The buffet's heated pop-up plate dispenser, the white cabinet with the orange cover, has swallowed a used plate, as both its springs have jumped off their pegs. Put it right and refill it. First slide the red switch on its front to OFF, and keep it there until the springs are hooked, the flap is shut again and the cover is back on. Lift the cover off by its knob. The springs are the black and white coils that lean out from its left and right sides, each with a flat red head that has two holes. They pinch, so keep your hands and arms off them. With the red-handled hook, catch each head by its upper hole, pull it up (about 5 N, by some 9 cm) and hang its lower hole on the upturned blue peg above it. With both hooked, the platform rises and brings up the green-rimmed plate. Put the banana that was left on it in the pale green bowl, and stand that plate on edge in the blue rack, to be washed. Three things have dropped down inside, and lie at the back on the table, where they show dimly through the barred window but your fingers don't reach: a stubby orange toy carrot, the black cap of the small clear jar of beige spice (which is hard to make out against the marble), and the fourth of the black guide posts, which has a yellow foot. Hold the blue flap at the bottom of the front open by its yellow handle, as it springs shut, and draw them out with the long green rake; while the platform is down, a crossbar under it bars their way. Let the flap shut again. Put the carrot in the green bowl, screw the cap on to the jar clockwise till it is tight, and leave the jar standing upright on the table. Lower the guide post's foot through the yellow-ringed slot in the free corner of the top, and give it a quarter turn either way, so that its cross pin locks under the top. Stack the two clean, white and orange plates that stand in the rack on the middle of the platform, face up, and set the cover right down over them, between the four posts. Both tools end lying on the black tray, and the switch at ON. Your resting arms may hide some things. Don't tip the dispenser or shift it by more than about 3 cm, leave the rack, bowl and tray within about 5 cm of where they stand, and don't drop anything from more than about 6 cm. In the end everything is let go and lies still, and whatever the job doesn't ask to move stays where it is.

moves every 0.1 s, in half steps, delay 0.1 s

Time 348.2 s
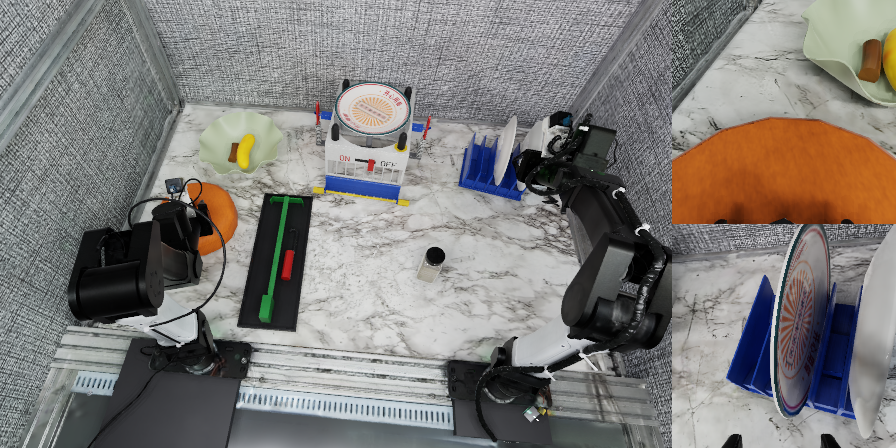C559 R606674396491563577598518497037 L413701384481542589598501520050

R498494502
R498496502
hold
hold
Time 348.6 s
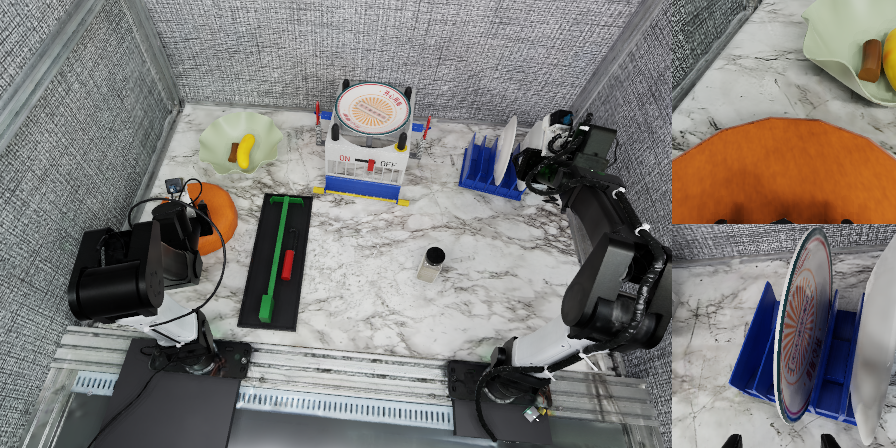C559 R606673397491562578598518498037 L413701384481542589598501520050

hold
R496516520500500500495
R494532539500500500495
R494534539
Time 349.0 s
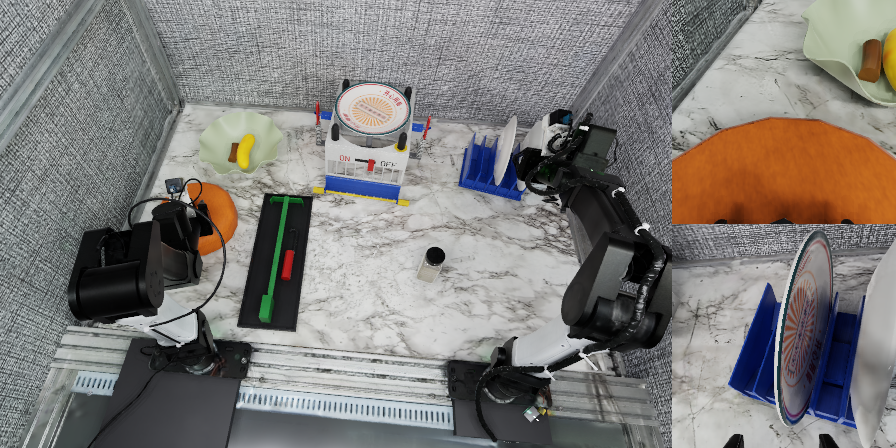C559 R606674399490561578599517499033 L413701384481542589598501520050

R498532540
R502518540
R505508534504506500500
R503512532502506500500
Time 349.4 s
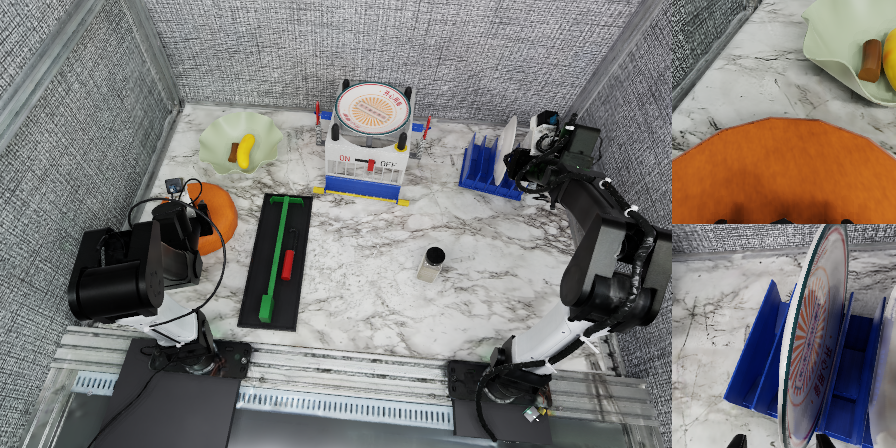C559 R604680404488562578598517501033 L413701384481542589598501520050

R505514528500506500500
R505514528500506500500
R506510520500506500500
R506510518500508500500
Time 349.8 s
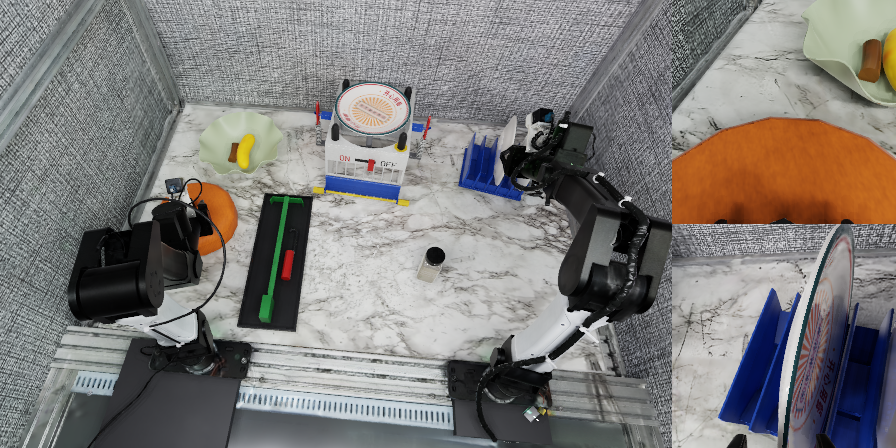C559 R604682408488562578599517502033 L413701384481542589598501520050

R506508518500508500500
R504512520500506500500
R504514520498506500500
R504514520498506502500
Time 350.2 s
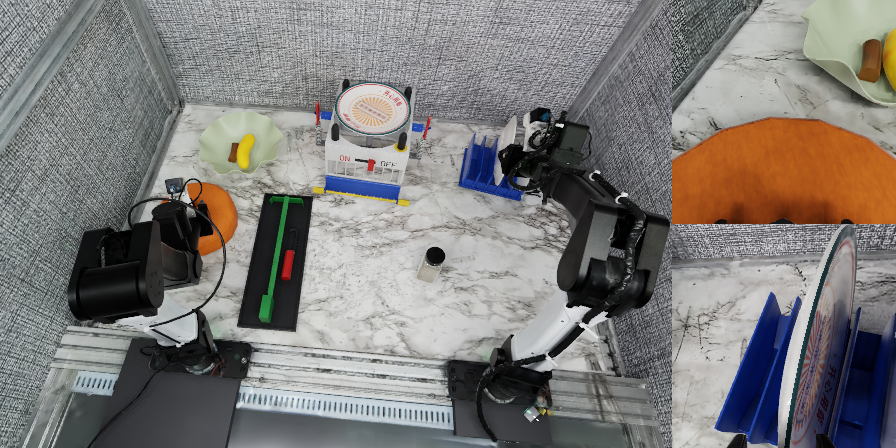C559 R604683410488561578599517502033 L413701384481542589598501520050

R505510516498506502500
R505506510498506500500
R505504506498506500500
R505504506498506500500
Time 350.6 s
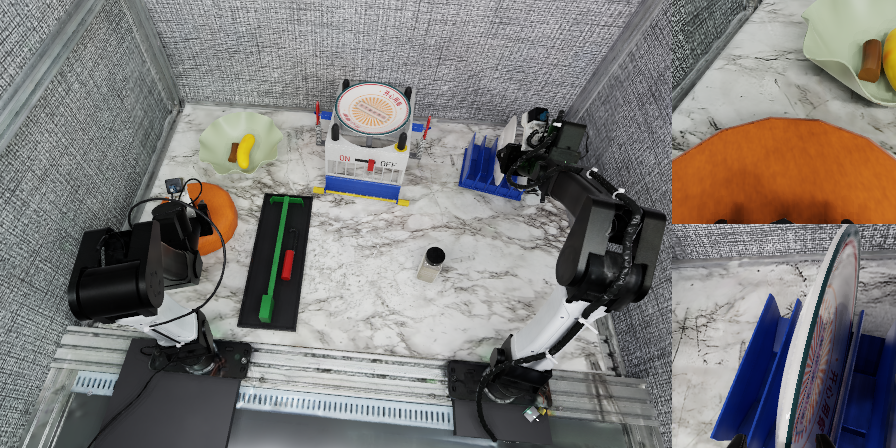C559 R603684411488561578599517502033 L413701384481542589598501520050

R505504506498506500500
R504504504498506500500
R504504504498506500500
R504504502
R502504500
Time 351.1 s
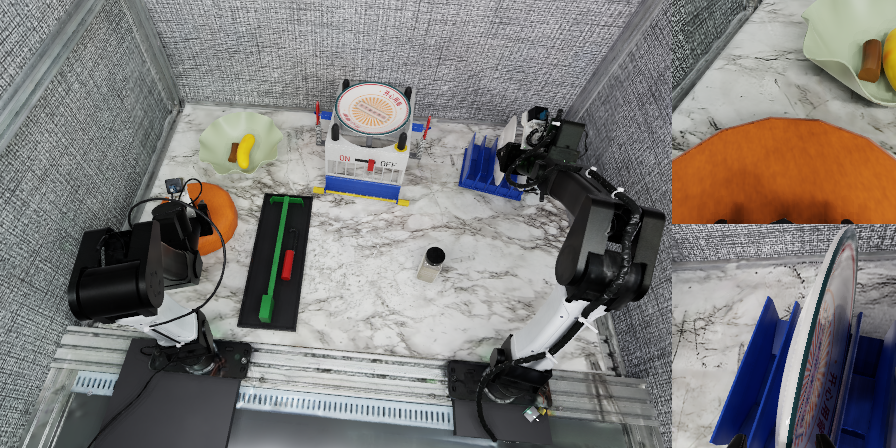C559 R604684412490562578599517499032 L413701384481542589598501520050

hold
hold
hold
hold
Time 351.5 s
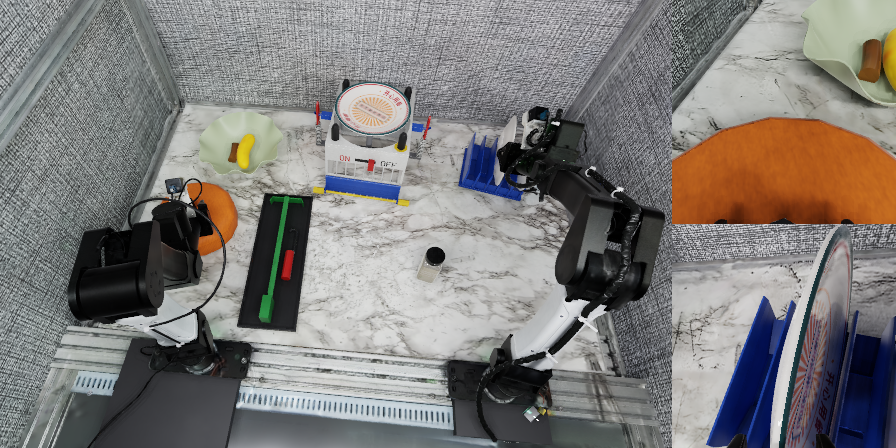C559 R604684412490562578598517499032 L413701384481542589598501520050

R500500498500500500468
R500502498500500500468
R500500500500500500488
R500502498
